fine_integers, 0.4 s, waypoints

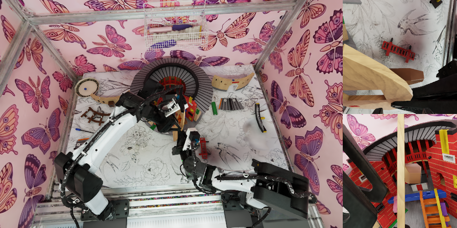R 277 -38 185, 98 18 -9, 14 -94 -31, 5. L 289 -23 228, -11 -68 -73, -90 -24 35, 33. Camera 25 7 869, 44 -2 -90, -6 -100 -1
27674,-3827,18517,-20941,1454,-18632,466,28851,-2328,22768,20154,-13549,4061,3320

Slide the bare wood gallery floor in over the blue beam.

27674,-3828,18511,-20944,1452,-18632,0,29322,-732,24607,20003,-13617,4308,3313
